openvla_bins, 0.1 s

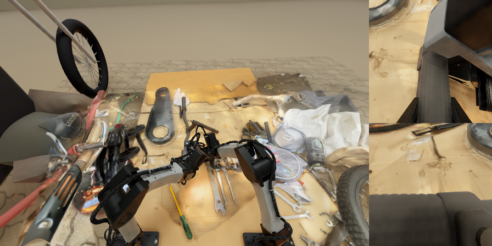R 18 203 891, -87 32 38, 8 -67 74, 0. L 15 198 807, -3 -4 100, 100 -5 2, 33. Camera 800, -3 -70 -72

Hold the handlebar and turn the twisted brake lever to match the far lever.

128 128 128 128 128 128 0 128 128 128 128 128 128 0
